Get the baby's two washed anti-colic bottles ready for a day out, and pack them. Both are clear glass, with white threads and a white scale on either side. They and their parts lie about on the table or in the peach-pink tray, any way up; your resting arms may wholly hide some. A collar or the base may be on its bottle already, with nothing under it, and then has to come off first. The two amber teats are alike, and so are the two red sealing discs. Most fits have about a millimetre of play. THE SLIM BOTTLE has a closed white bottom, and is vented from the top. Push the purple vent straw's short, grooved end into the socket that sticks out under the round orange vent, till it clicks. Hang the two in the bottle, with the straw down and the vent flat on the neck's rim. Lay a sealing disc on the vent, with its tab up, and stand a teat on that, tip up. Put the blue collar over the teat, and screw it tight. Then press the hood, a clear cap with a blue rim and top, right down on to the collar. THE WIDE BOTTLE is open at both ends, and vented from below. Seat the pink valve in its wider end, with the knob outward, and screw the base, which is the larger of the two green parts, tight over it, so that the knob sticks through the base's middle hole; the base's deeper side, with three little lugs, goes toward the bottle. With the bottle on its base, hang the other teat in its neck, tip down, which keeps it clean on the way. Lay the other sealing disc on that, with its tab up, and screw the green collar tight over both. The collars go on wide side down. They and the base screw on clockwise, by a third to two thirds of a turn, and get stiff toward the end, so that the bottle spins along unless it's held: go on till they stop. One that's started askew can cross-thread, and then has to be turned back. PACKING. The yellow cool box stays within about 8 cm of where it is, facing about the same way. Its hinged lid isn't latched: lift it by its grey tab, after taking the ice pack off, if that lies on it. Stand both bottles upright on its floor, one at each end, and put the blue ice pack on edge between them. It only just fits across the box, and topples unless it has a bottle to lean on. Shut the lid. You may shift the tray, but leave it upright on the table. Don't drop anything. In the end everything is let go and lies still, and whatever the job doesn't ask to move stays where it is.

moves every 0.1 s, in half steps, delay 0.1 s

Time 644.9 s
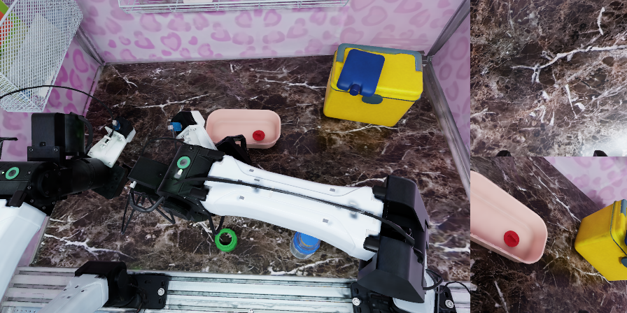C562 R493614322527554580576437516029 L426627316504589546587520454051

R518558537458494485500
R516568537452490484500
R511570530450484486500
R508568526447480487500
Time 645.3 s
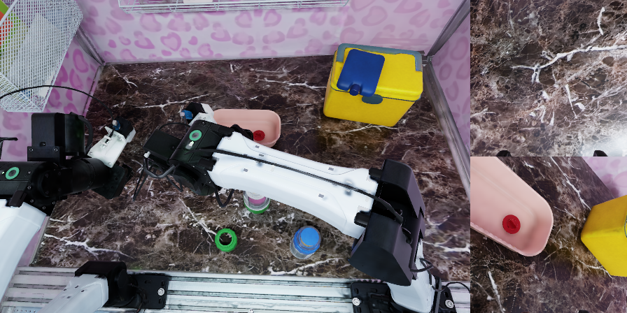C562 R497622329531565569572436528029 L426627316504589546587520454051

R506564525446476493500
R506562527446476495500
R506562527447472500500
R502562525449468502500
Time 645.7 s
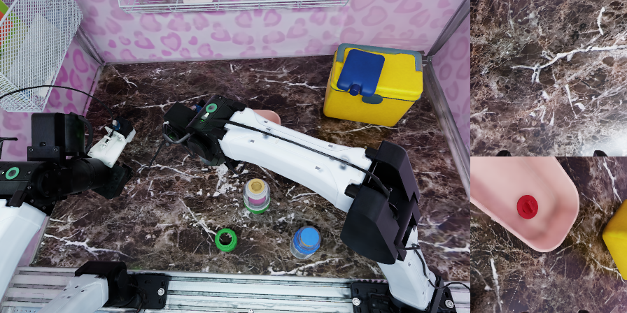C562 R501631336530580552567443548029 L426627316504589546587520454051

R502560523450466506500
R500556524452464510500
R498552526455462517500
R496548528456458519500
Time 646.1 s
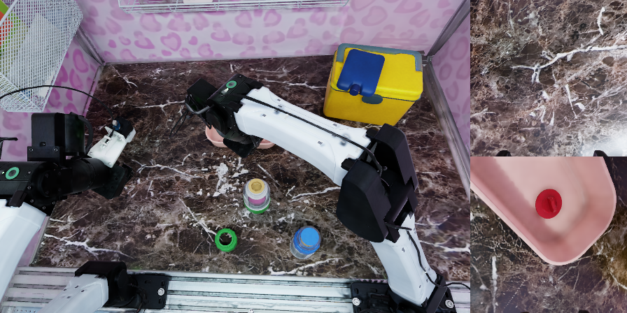C562 R504640342524591535561458568029 L426627316504589546587520454051

R496544528460456524500
R492542527463454526500
R494538527467454529500
R492532527471454532500
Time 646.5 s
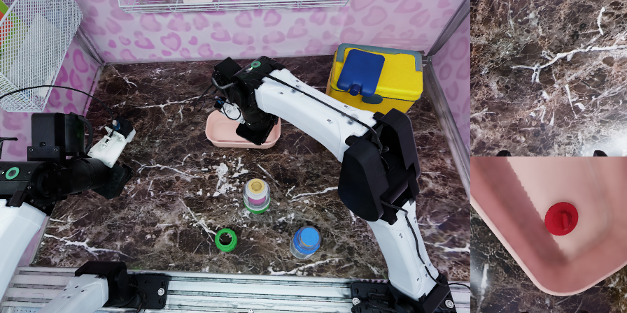C562 R508647349510598519552478583029 L426627316504589546587520454051

R487520516479462527500
R486514512484464526500
R485510508488468526500
R484510510488470526500
